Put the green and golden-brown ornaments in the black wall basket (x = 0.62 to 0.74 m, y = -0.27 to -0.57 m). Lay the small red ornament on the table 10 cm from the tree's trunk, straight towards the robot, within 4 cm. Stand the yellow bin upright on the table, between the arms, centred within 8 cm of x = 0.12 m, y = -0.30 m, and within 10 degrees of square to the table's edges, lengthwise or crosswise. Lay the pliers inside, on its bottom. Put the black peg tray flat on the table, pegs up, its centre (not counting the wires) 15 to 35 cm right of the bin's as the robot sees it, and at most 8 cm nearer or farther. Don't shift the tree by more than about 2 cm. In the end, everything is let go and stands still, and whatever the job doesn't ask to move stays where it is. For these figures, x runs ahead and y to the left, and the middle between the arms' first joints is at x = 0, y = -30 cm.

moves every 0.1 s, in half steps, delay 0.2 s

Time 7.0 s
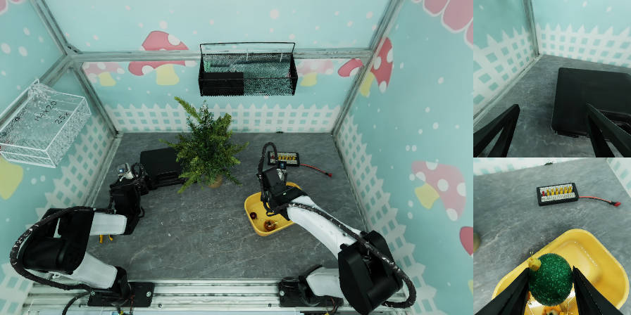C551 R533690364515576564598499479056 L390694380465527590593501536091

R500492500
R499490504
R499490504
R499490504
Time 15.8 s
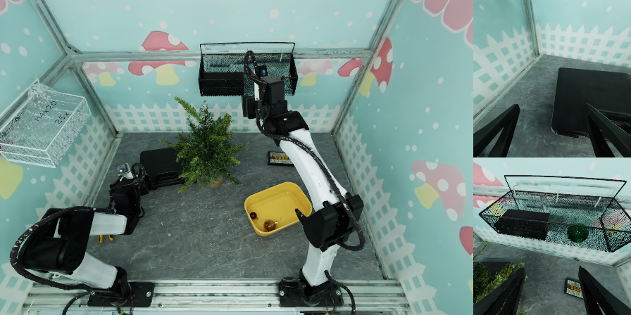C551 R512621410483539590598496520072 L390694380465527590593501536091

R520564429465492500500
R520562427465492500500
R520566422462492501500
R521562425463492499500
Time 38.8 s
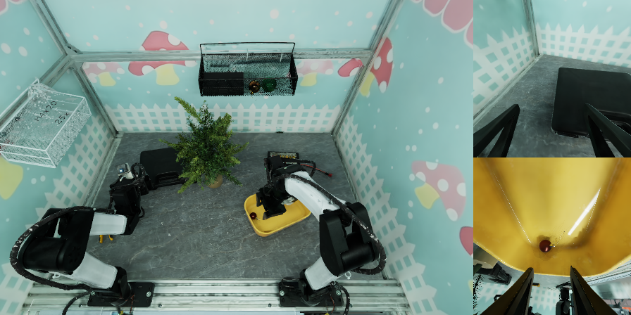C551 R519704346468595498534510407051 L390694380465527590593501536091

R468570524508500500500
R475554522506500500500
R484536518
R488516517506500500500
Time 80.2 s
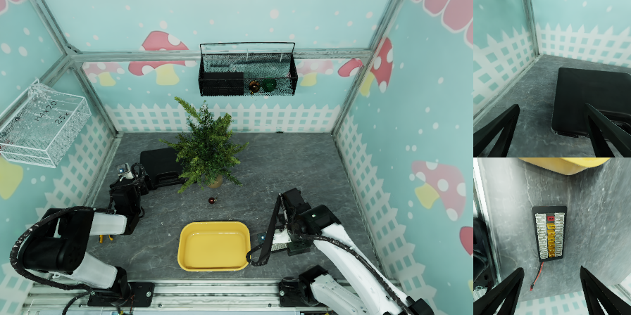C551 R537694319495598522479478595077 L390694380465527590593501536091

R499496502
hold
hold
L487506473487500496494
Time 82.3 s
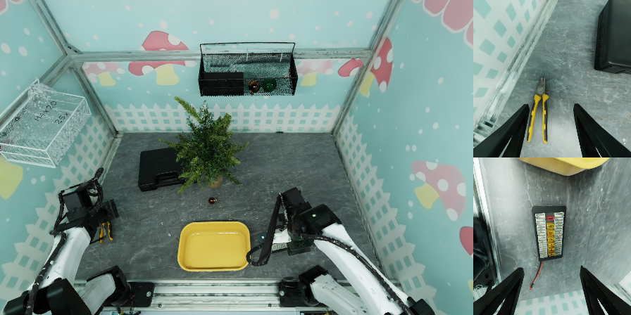C551 R537693319495597522479477595077 L372700344473578557592502540064

L498500466483508493500
L498496472485506493500
L501498477487506494500
L503500478487506494500
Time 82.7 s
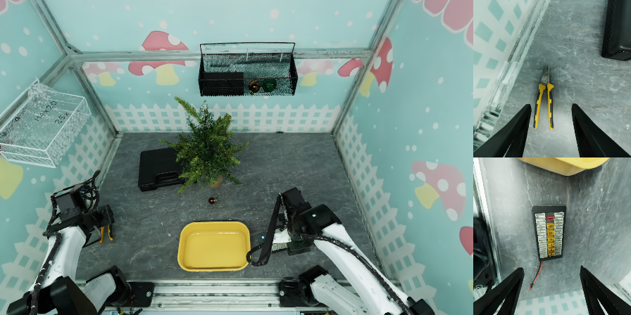C551 R537693319495597522479477595077 L372701339477583551592502539058

L501502477487506494500
L500502479488506492500
L501500484492504493500
L504498489493504496500
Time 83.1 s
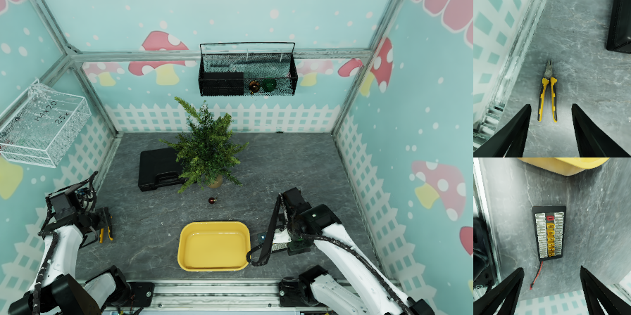C551 R537693319495597522479477595077 L371702335479586546593502538058

L506496494497504497500
L506494495
L505494497
L504494499
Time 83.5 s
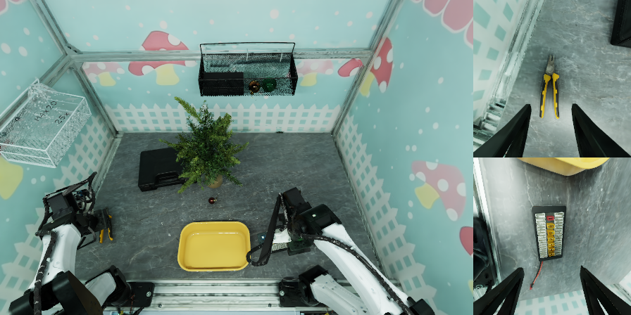C551 R537693319495597522479477595077 L371702334480587545593502537058

L504494499
L502494499
L502494501
hold
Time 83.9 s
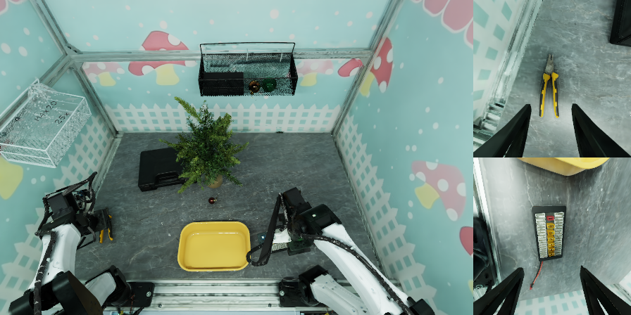C551 R537693319495597522479477595077 L371702334481587545593502537058

hold
hold
hold
L492526512500504500500
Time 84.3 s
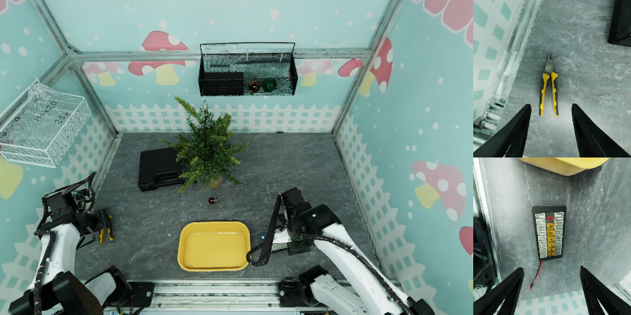C551 R537693319495597522479477595077 L371702334482588544593501536058

L482552524
L483550522
L484564526500504500500
L484566533
L484570539
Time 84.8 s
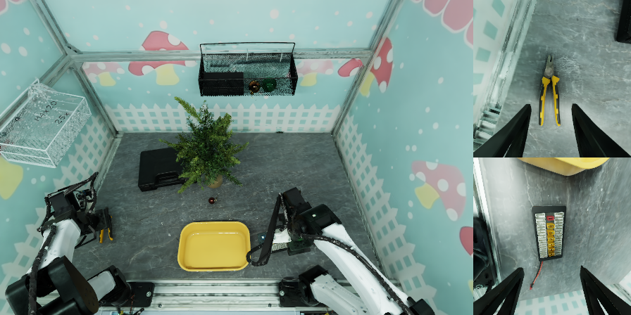C551 R537693319495597522479477595077 L369708337483589543594501535058

L488570534
L490542526507500504500
L494520519507500504500
L499510510505500504500
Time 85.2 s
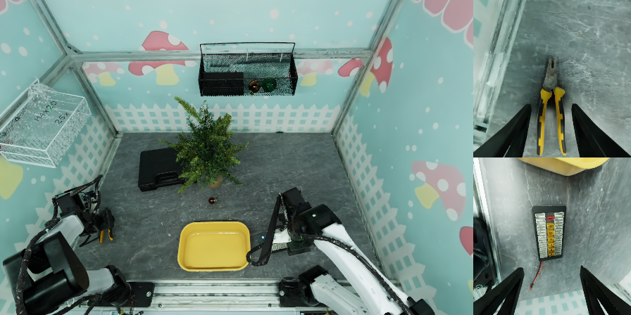C551 R537693319495597522479477595077 L367717340484589542594500534058

L503512503
L506514500
L507516496
L506516494498500499460
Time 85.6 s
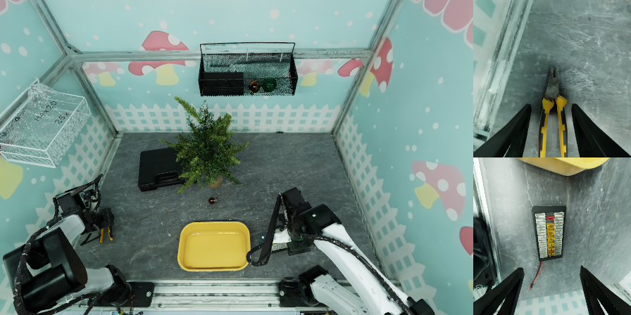C551 R537693319495597522479477595077 L366717343482587546594501534058

L504514493496498499460
L501508496498498499461
L501506496498498499466
L501506496498498499466
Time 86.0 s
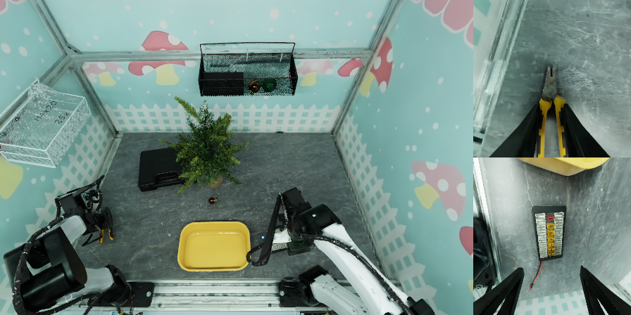C551 R537693319495597522479477595077 L367718343483587546594501533035

L501506496498498499466
L511492497
L522480496
L533464495
L539448495
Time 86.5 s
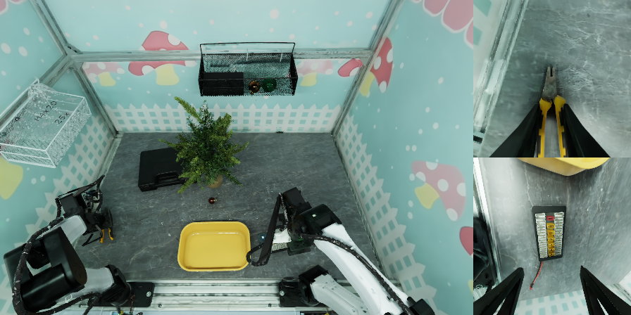C551 R537693319495597522479477595077 L367718343482588545594502533035

L537434497
L535424500
L518438503502494501490
L504456501502494501490
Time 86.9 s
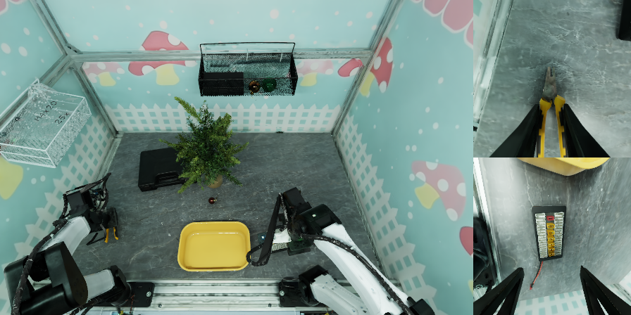C551 R537693319495597522479477595077 L375712342485588544595501531035

L495474496500494500490
L494478498
L492474506503496503490
L489472509505496504490
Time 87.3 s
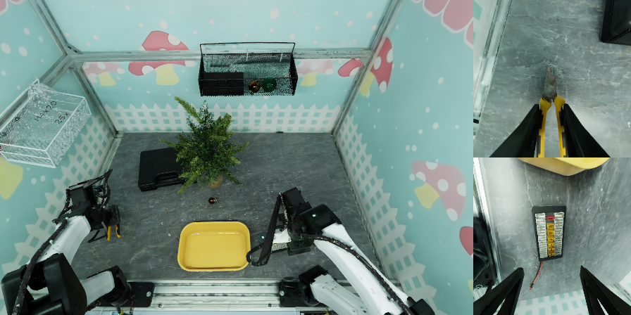C551 R537693319495597522479477595077 L378710341485589543595500532035

L491474510507498504490
L493480508505498504490
L497490503
hold
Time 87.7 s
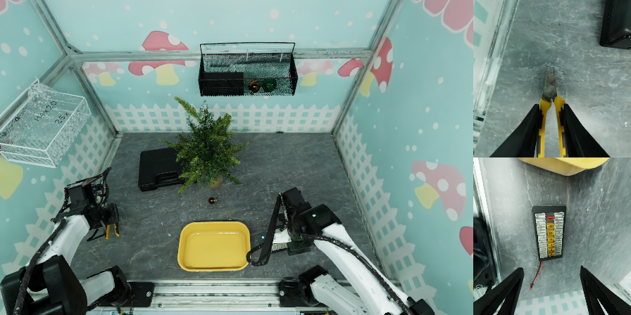C551 R537693319495597522479477595077 L377707342484588544594501533035

hold
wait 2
L529498494501516498490
L558492486501530498490
L557494484500530500490
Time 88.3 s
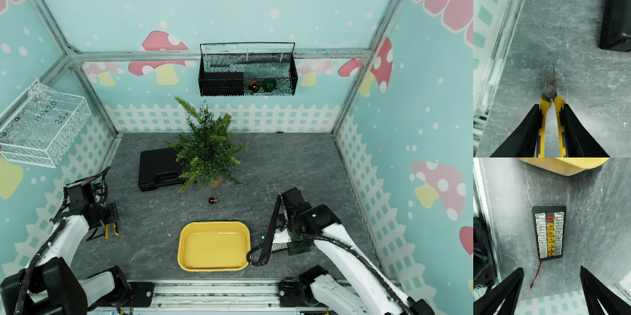C551 R537693319495597522479477595077 L376706342483588544594501533035

L573498479498538499490
L583510469494544498490
L573518468492538498490
L578518465490542497490
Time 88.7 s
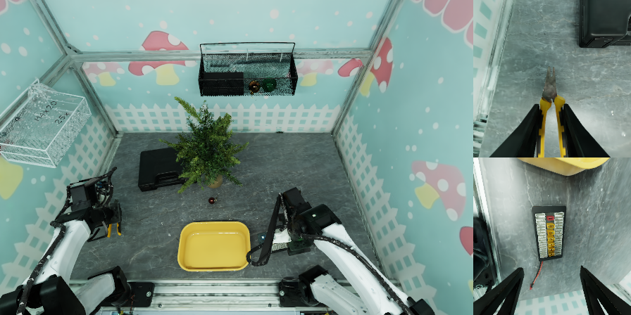C551 R537693319495597522479477595077 L384701342487586550598502521034

L579516466490544497490
L568518469490538497490
L575514466492540498490
L578514463492542498490
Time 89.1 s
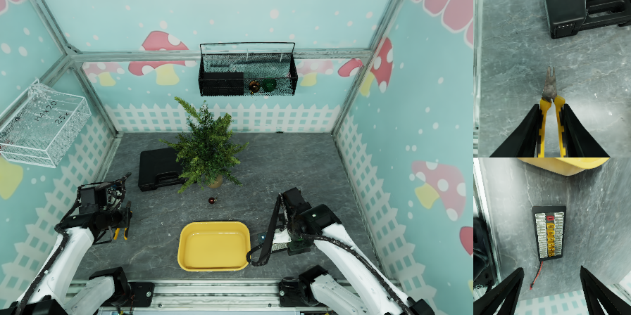C551 R537693319495597522479477595077 L397700340499586551600503498034

L566516468492536498490
L569516467492538500490
L573516466492542500490
L564514469494536500490
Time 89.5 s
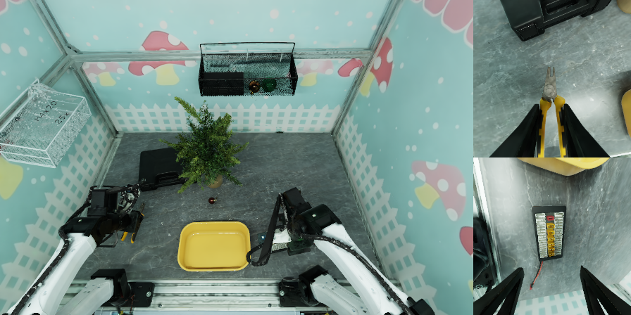C551 R537693319495597522479477595077 L406699337508586550598502481034

L566510470494538500490
L572506470496540501490
L559506476496534501490
L563500478496536501490
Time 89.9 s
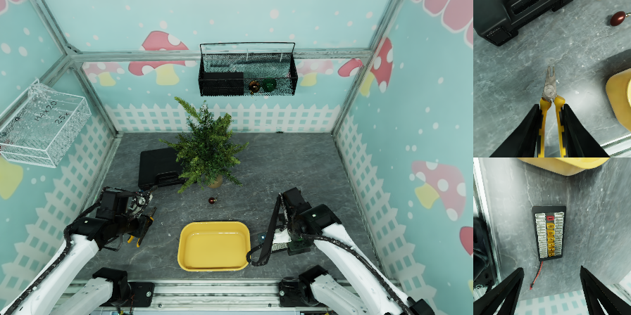C551 R537693319495597522479477595077 L418699333518587546592502461034

L567496481498536501490
L559494485500532500490
L566492482500534500490
L568494483500536500490
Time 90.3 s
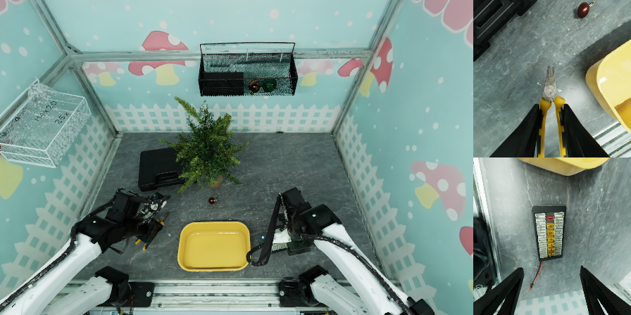C551 R537693319495597522479477595077 L429698329527588540582502442034

L560492489501530498490
L567490487501534498490
L575488487501538496490
L566488491503534497490
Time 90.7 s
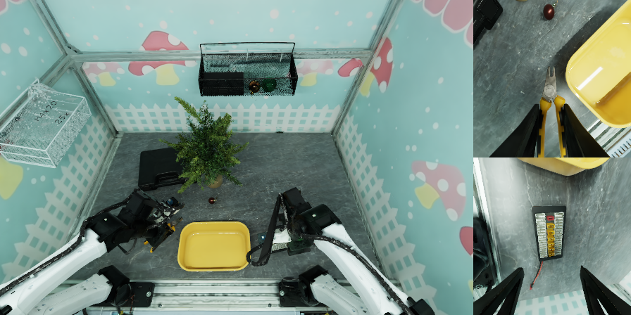C551 R537693319495597522479477595077 L436698327531588535573501432034

L575488487504538495490
L580488485504542495490
L569490487503536497490
L577486486504540495490
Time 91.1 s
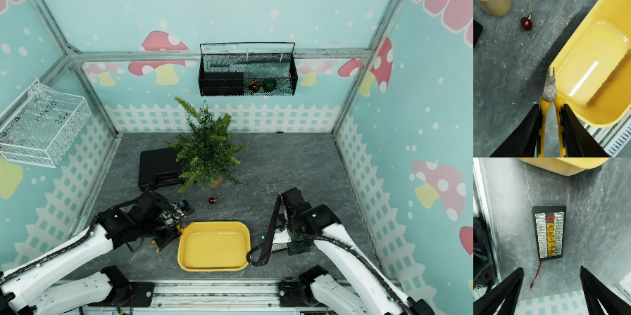C551 R537693319495597522479477595077 L447697324536589528559501419034

L580486485502544494490
L569488487502538494490
L577488482502542494490
L580488478502546494490
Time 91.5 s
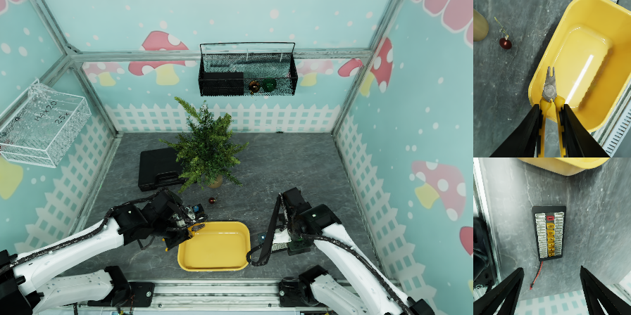C551 R537693319495597522479477595077 L458695322541589521543501410034

L571492480501540496490
L576496477500542494490
L579498474499546496490
L570500477499540496490
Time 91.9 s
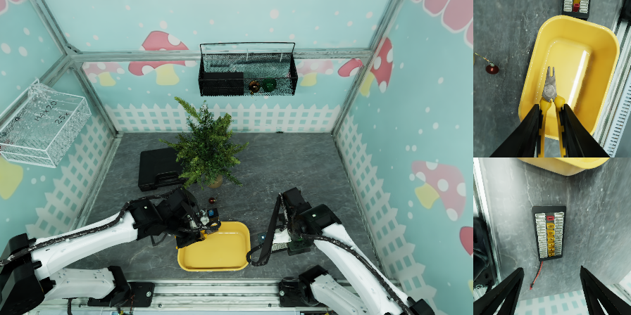C551 R537693319495597522479477595077 L467693320544589514527502404034

L562524481500536494490
L550550482500532494490
L536574484499526496490
L524590484499518498490
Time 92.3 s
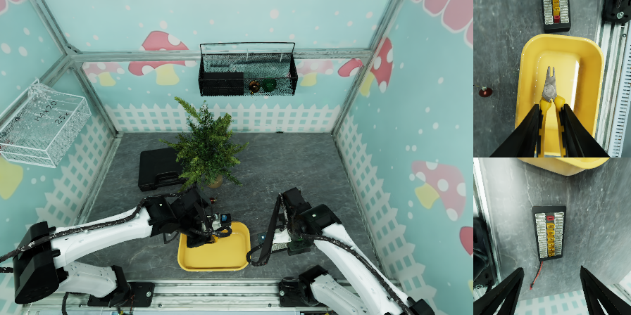C551 R537693319495597522479477595077 L477695319547588507512502401034

L511594485499512498490
L510588488499510496490
L513576491500510494490
L512568493500508494490
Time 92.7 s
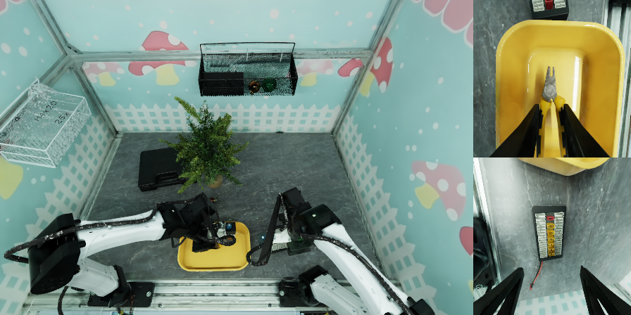C551 R537693319495597522479477595077 L478708318545589504507501400034

L511544491500508492490
L509528490500508494490
L505516489499508496490
L504514487497508497490
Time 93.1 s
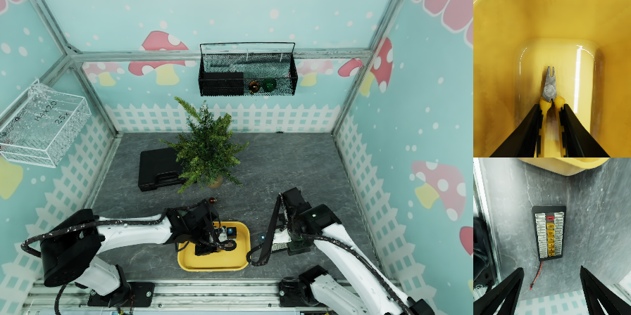C551 R537693319495597522479477595077 L479715318547588505507502400034

L500516485496508499490
L499518483496508499490
L496516484496508501517
L496512486496506501517
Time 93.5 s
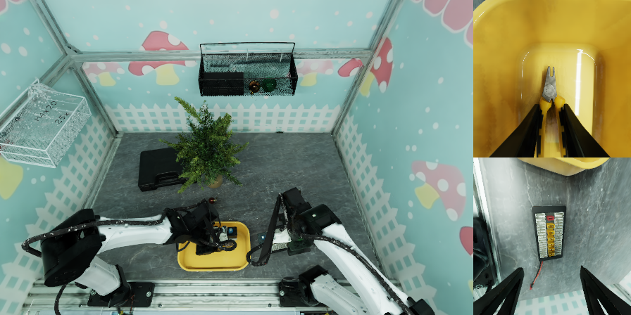C551 R537693319495597522479477595077 L480715319548587505506502400034

L500504494498504499516
L497502495
L495482496
L492462498
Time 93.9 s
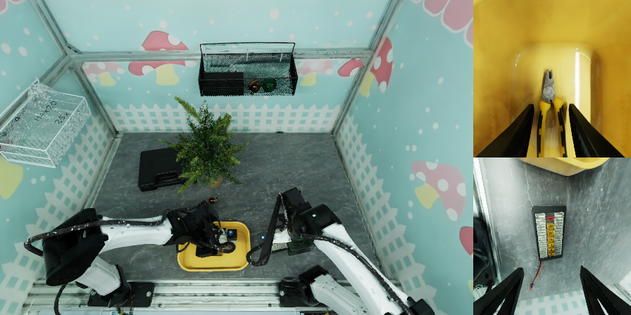C551 R537693319495597522479477595077 L480716317550587503503501400050

L494436498
L499408502
L501392504
L494394498
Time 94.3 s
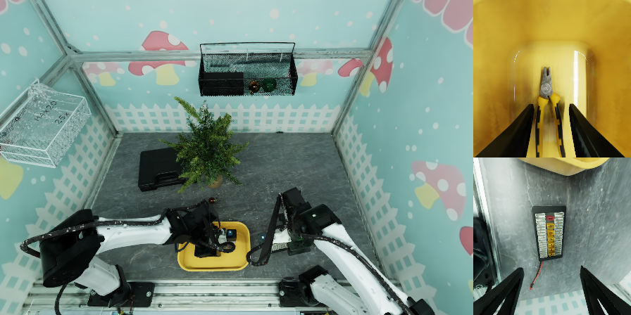C551 R537693319495597522479477595077 L480711317549587502503501400050

L487398494
L483398493496498507500
L483426493496498507500
L482456490496498505500
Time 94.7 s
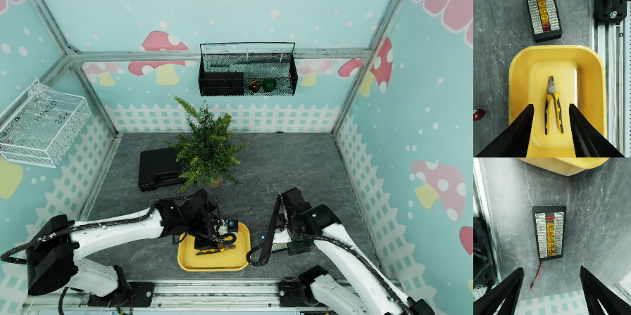C551 R537693319495597522479477595077 L482695318550586503503502400050

L478484489496498507500
L482490490498498506500
L489486495
L492484498
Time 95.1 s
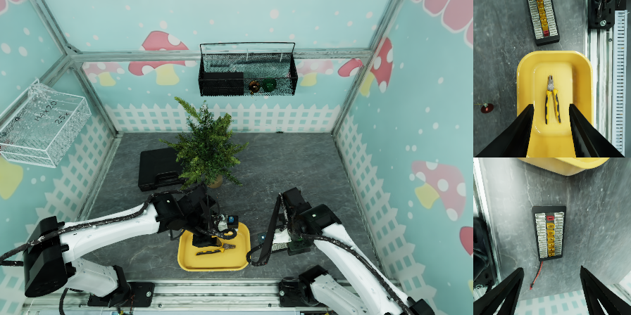C551 R537693319495597522479477595077 L481692317548587502502500400050

L494484500
L497486503
L500490506
L502494507
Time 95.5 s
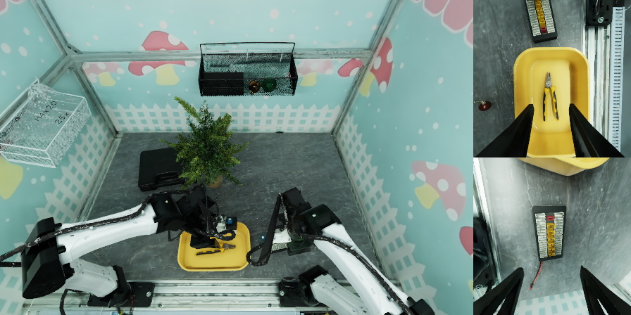C551 R537693319495597522479477595077 L480690316548588501502500400050

L501498504
hold
hold
hold
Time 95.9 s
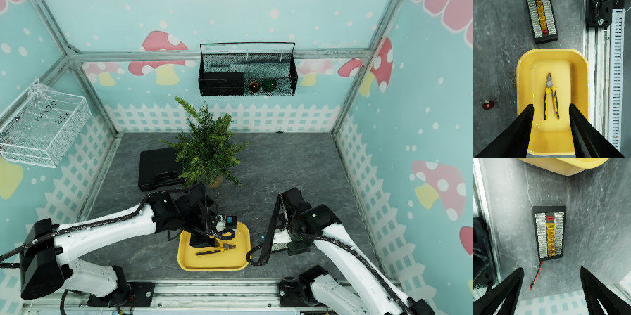C551 R537693319495597522479477595077 L480690317548588502502501400050

hold
hold
hold
hold
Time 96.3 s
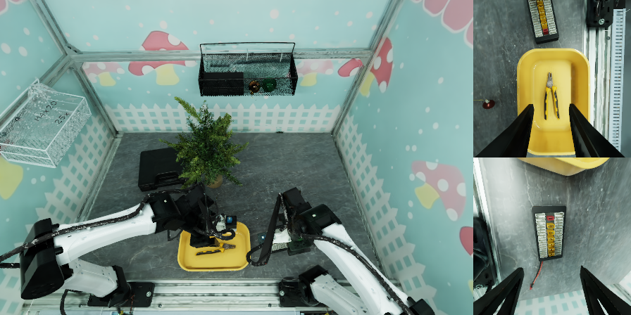C551 R537693319495597522479477595077 L480690317548588502503501400050

hold
hold
hold
hold
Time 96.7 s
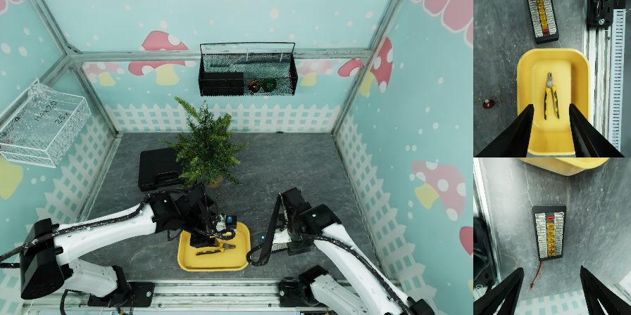C551 R537693319495597522479477595077 L480690317548588502503501400050

hold
hold
hold
hold
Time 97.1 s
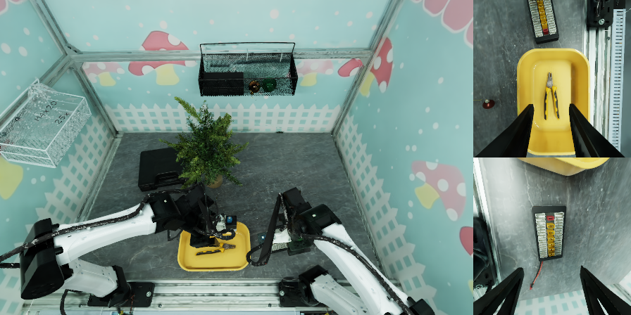C551 R537693319495597522479477595077 L480690317548588502503501400050

done
